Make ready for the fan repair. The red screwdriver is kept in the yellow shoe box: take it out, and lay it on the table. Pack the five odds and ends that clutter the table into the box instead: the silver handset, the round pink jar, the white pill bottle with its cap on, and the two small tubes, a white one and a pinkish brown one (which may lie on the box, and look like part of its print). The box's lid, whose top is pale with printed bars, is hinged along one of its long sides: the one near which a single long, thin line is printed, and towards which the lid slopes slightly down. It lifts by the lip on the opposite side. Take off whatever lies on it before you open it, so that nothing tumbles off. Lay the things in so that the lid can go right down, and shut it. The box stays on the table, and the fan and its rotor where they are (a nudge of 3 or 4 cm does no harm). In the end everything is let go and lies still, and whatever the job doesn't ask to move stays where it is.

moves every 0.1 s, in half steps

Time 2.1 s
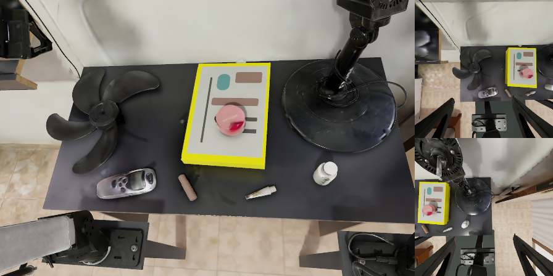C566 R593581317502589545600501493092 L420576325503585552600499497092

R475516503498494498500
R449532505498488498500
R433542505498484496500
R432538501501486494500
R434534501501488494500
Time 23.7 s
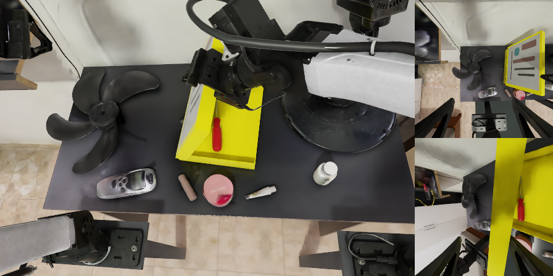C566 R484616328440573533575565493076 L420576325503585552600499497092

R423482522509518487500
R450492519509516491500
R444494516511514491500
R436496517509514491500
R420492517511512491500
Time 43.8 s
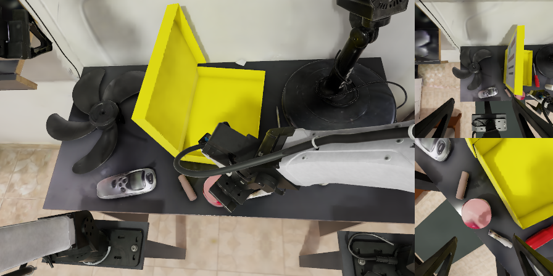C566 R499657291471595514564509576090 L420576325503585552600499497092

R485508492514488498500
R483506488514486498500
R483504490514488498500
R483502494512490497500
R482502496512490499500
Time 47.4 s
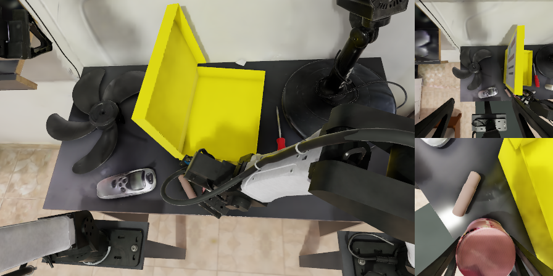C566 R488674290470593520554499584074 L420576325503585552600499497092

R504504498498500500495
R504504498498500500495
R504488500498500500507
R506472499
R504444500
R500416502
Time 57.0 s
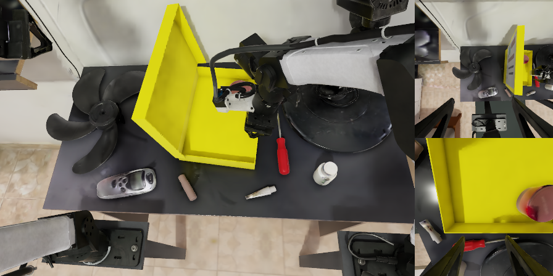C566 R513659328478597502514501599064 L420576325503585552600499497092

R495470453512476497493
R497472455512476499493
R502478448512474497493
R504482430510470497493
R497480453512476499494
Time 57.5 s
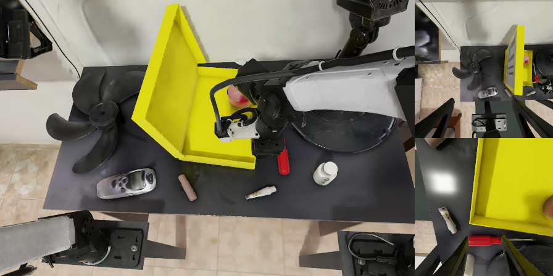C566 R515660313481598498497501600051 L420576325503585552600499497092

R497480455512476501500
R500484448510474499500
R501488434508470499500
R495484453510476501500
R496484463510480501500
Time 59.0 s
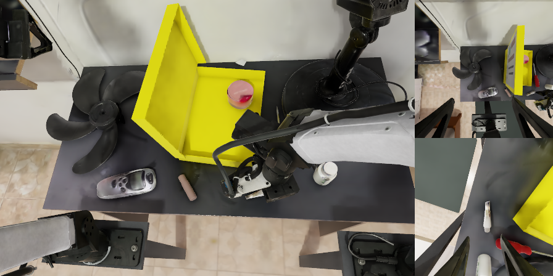C566 R519663290487599492469504595049 L420576325503585552600499497092

R490480503510494505500
R487480507510496505500
R487480507510496505500
R487482509510496505500
R489482509510498505500
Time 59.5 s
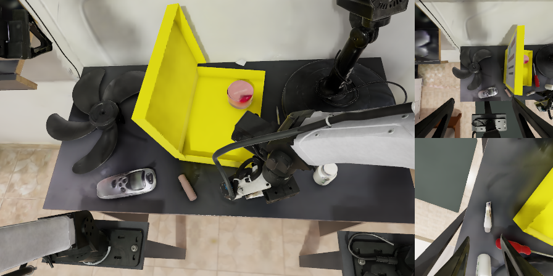C566 R519662290486599493468502595049 L420576325503585552600499497092

R491484507508498503500
R493490505
R498496504
R498498504
R498498502
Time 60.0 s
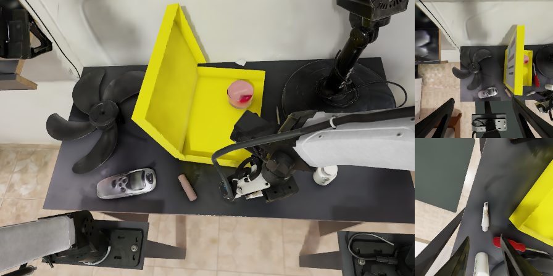C566 R518660290485599496467499594049 L420576325503585552600499497092

R498498502
R496498502
R496498502
R496498502
R496498502
R496498502
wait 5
R503530494500504500500
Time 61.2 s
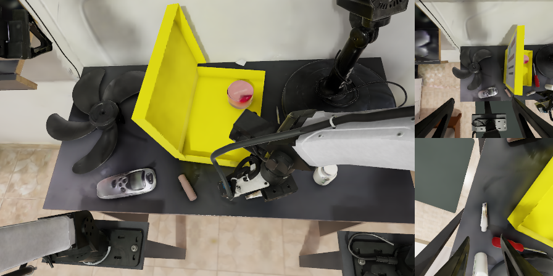C566 R517660291484599497467498594049 L420576325503585552600499497092

R505560488498508500500
R516572482496508498500
R529584473491508489500
R518578480491506491500
R512568485493504491500
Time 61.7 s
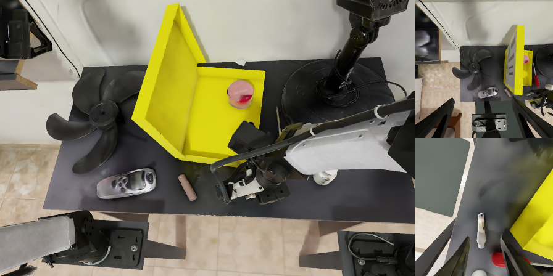C566 R514670291481598499469495595049 L420576325503585552600499497092

R516558484493504491500
R516542484495502493500
R516534486495502493500
R518528486495502493495
R520524486495502493495
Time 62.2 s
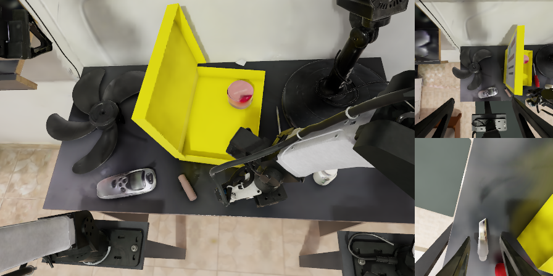C566 R514675291482598498469497595045 L420576325503585552600499497092

R517520488496502496494
R517520488496502496494
R517520488497502494494
R520520486495502493494
R519518488495502493494
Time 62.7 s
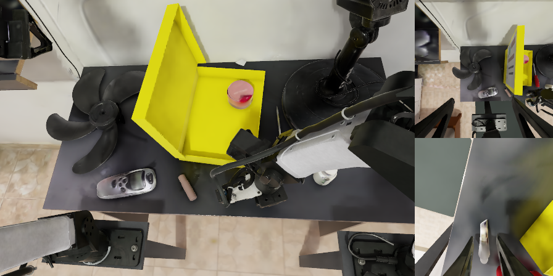C566 R515676290483599497470498595034 L420576325503585552600499497092

R513510491496502496494
R506504497498502498494
R502502500500500500494
R502502500500500500494
R502500500500500500494
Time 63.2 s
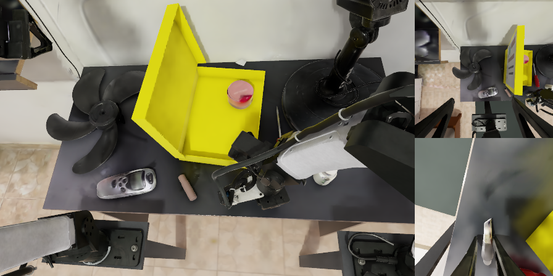C566 R516677289484599496470499596023 L420576325503585552600499497092

R502500500500500500494
R500500500500500500494
R500500500500500500494
R500500502500500500494
R500500502500500500494
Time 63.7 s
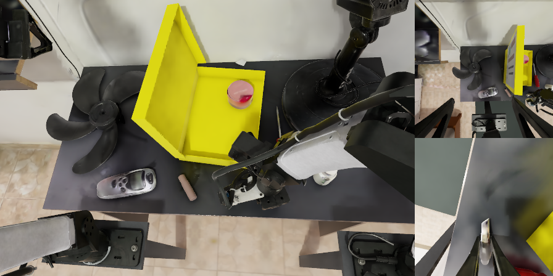C566 R516677289485599496470499596016 L420576325503585552600499497092

R500500500500500500495
R498500500500500500507
R496484502
R496468504
R491440505
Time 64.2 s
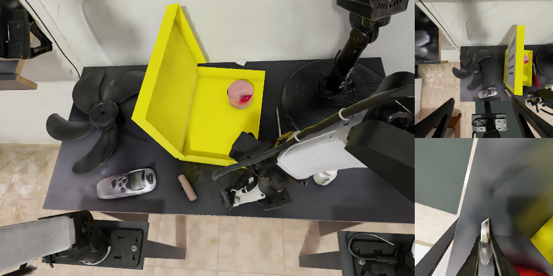C566 R518677288488599494470503595016 L420576325503585552600499497092

R483414512505500507500
R467420523509500513500
R463444526510500515500
R476470518507500511500
R483476512505500507500
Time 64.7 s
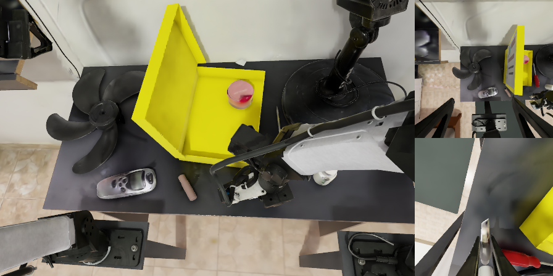C566 R517669288487599495470501596016 L420576325503585552600499497092

R485478510503500506500
R485478510503500506500
R483478512505500507500
R485482508503500506500
R491490505
hold
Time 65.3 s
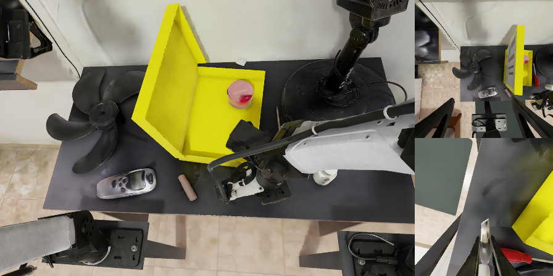C566 R515667290484599497470498596016 L420576325503585552600499497092

hold
hold
R497486506500506500500
R497470512500510500500
R491456531502524500500
R486448551502536500500
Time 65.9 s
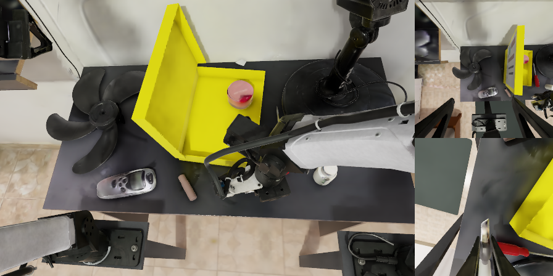C566 R514662291485599496476500597016 L420576325503585552600499497092

R486456571502548498500
R487464579504552498500
R489478585502554496500
R493494586499554494500
R502512559497540492500
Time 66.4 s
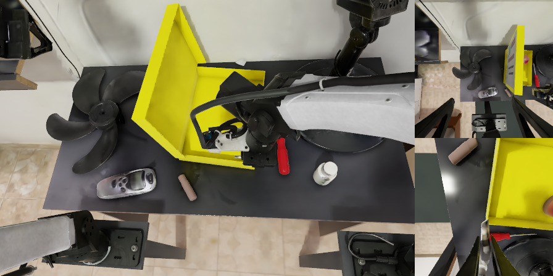C566 R510652307483599503506498600016 L420576325503585552600499497092

R502518559497540494500
R499518566497542494500
R500520558499536494500
R499524562499538494500
R499526568497542494500
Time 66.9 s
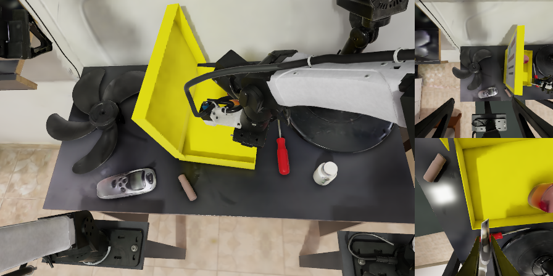C566 R507651318484599506528499596016 L420576325503585552600499497092

R500528558497534494500
R504534561497540494500
R501536566497544494500
R498546578496550496500
R502554577496554496500
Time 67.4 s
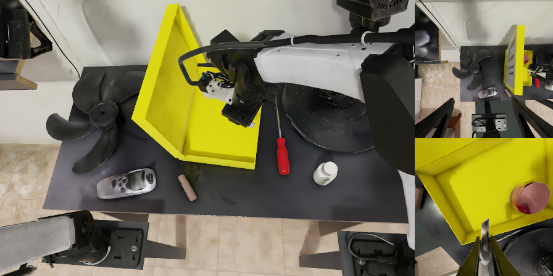C566 R504654332485598509552500585016 L420576325503585552600499497092

R505566565496554496500
R506574555496552496500
R508576541498542496500
R509572533498534496500
R514572518498522496500
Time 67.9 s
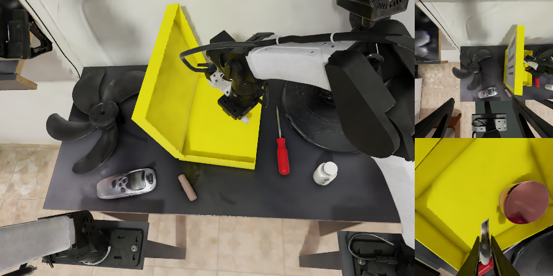C566 R502663340487598512572501570016 L420576325503585552600499497092

R515572510498514496500
R520570500497508494500
R527576489493506489500
R532578483493504489500
R532572483493504489500
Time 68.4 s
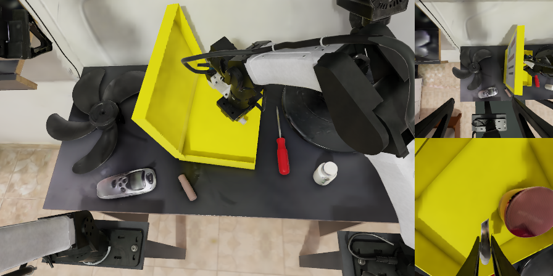C566 R501668342485598515574501567016 L420576325503585552600499497092

R532566483493504489500
R530562487493504489500
R525556491493504489519
R523552496493504489519
R516546502495504489511
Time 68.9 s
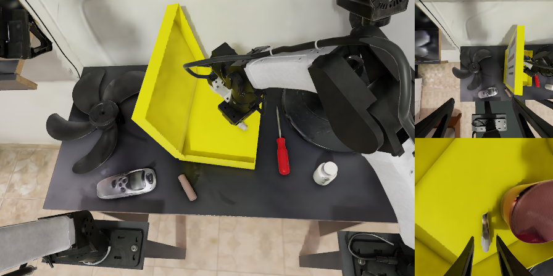C566 R502672341486598513574501567034 L420576325503585552600499497092

R513540505497504492500
R516534504497502492500
R516534502497502492500
R518534500497502492500
R518536498497504492500
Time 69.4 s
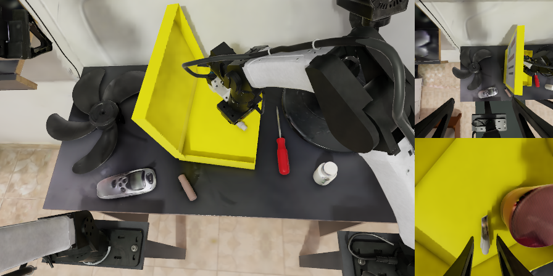C566 R501672342487598513574501567035 L420576325503585552600499497092

R518536498497504492500
R518530498497502494500
R512518501
R506506503
hold
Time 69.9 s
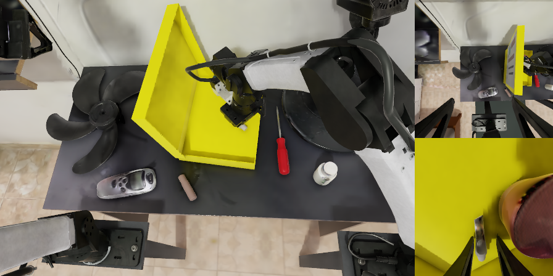C566 R504676342490599512575500566035 L420576325503585552600499497092

hold
hold
hold
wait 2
R496484502
R491468509
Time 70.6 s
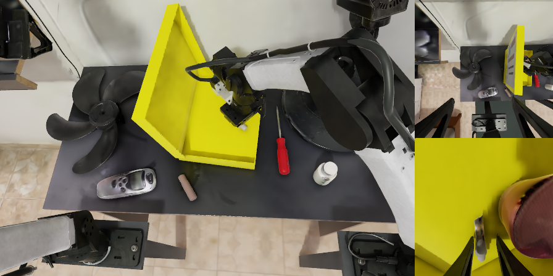C566 R504676342490599511575500566035 L420576325503585552600499497092

R491438509
R487414513
R493414505506504503500
R491408507512508505500
R496398498518520504500
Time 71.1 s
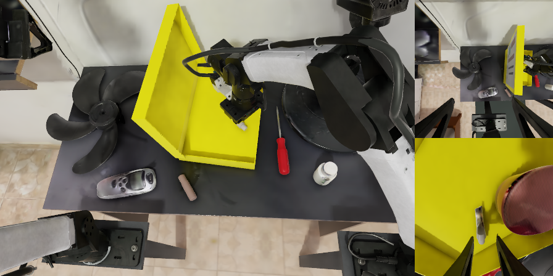C566 R505669341494599509577499564035 L420576325503585552600499497092

R506396481520530500500
R522410460521538496505
R528426447521544494505
R532440441523546494510
R539446440525550495508
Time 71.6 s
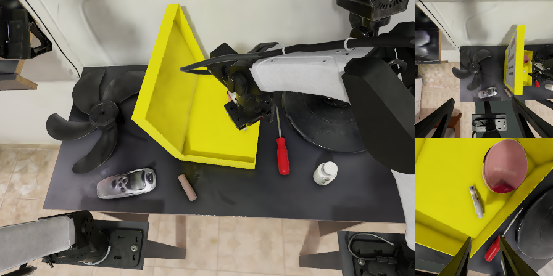C566 R510659331503598519589489545045 L420576325503585552600499497092

R541450438529550495511
R543452438530550497507
R528458461524538501500
R530462463526538501508
R537466456528540501508
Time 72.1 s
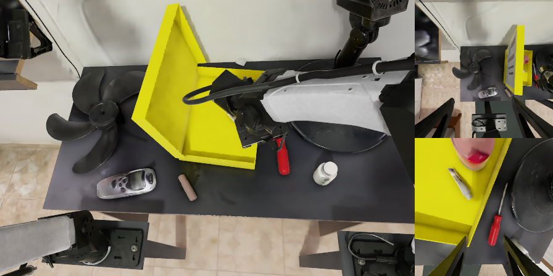C566 R517656320512595528596481522058 L420576325503585552600499497092

R545470440530544501511
R542468442534546504508
R546472447536548504507
R548476447536550504500
R550480447538548506500
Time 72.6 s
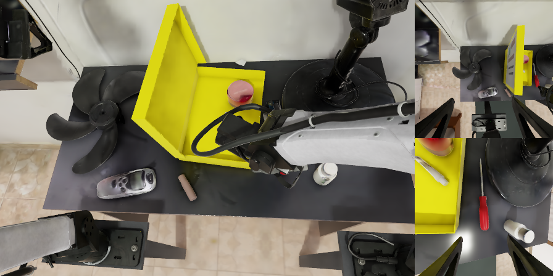C566 R527656305525589539597476493072 L420576325503585552600499497092

R552482447540548506500
R555486452541548508500
R555488456543548511500
R558492462543544513500
R553494474541538512500
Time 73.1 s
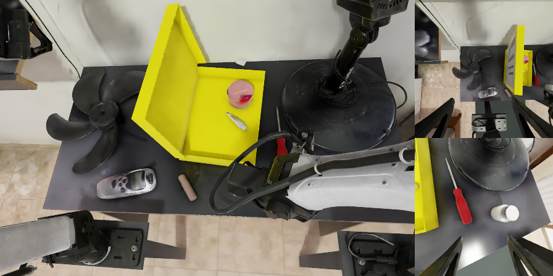C566 R538658293536580548591480464072 L420576325503585552600499497092

R544492483537530514500
R533492491533524514500
R526492497529518513500
R520492500525514511500
R518492500521510508500
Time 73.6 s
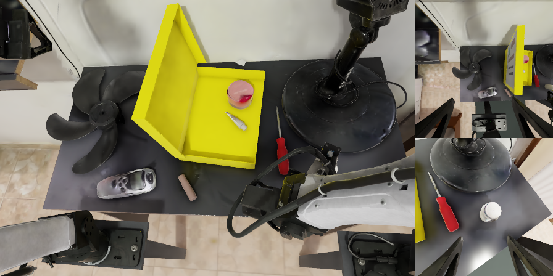C566 R545660290540574554586490450072 L420576325503585552600499497092

R516492500519506508500
R516494500517504506500
R516494500515504506500
R514492502515504506500
R510490501514502503500
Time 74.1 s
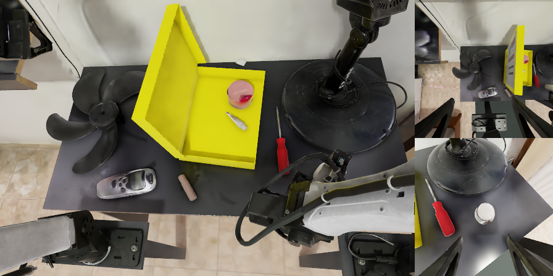C566 R548662290541572556584496446072 L420576325503585552600499497092

R506488503512500503500
R502488502510500503500
R502490502508498503500
R502490502506498503500
R502490502506498501500
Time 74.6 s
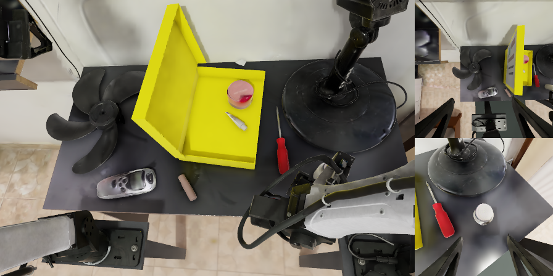C566 R548662290540571558583498445072 L420576325503585552600499497092

R498488504506498503500
R498492504
R500494502
hold
hold
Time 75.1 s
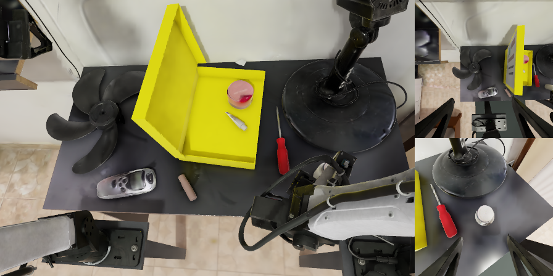C566 R548660290539570560584500445072 L420576325503585552600499497092

hold
R513524513
R525546529
R541552533497498492500
R549550531494496481500
R541544531492494481500
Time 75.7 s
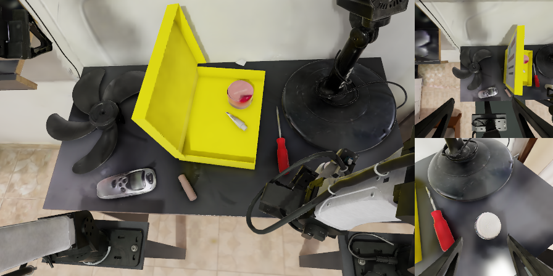C566 R550668296535571561582508444072 L420576325503585552600499497092

R533536528492494481500
R532530520492494481500
R525520509494494485495
R520514502493494487495
R516508500493496489494
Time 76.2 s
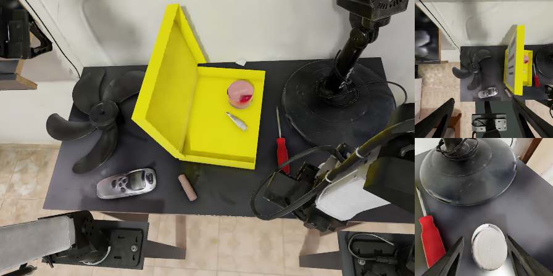C566 R553672299536570561584504445067 L420576325503585552600499497092

R512508499495498489494
R512508497495500491494
R512508499495500491494
R508506501496500496494
R502504500498500498494
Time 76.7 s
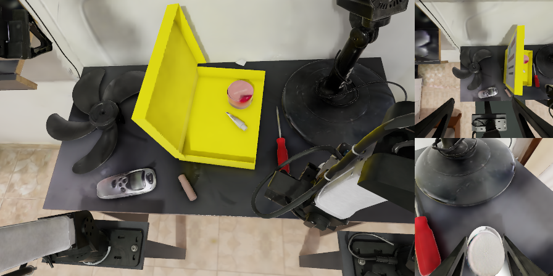C566 R554672299538570560584501446055 L420576325503585552600499497092

R500502500498500498494
R498502500500500500494
R496500502500500500494
R496500502500500502494
R496500502502500502494
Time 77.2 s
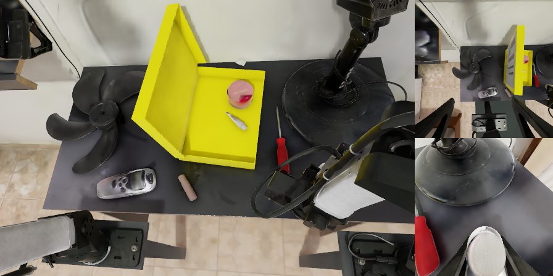C566 R554673299539570560584500446045 L420576325503585552600499497092

R498500502500500500494
R500500500500500500494
R498500500500500500495
R498500500500500500495
R498484504500500500507
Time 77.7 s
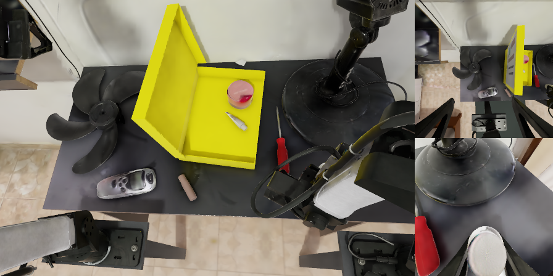C566 R554673299539570560584499446044 L420576325503585552600499497092

R495468506
R493442507
R487422511505500509500
R485440510505500511500
R487468511505500509500
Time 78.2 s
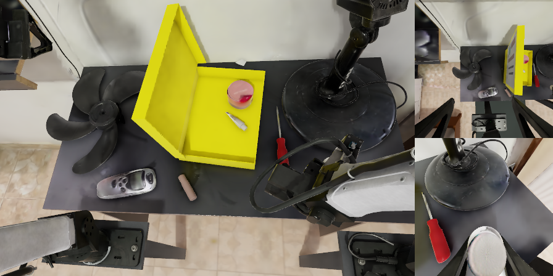C566 R554663300539570560584499446044 L420576325503585552600499497092

R493490505
R498494502
R498494502
R498494504
R496494504
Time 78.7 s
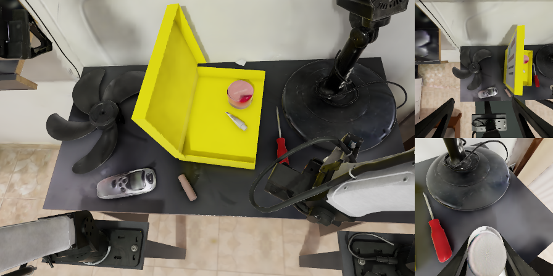C566 R554663300539570560584499446044 L420576325503585552600499497092

R496494504
R498496502
hold
hold
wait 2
R494484501498500504500
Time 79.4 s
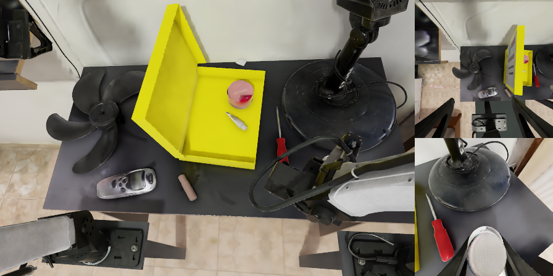C566 R554662300539570560584500446044 L420576325503585552600499497092

R487470505495502508500
R464458514488504517500
R446458518481506524500
R427470520473506529500
R415480521468506533500
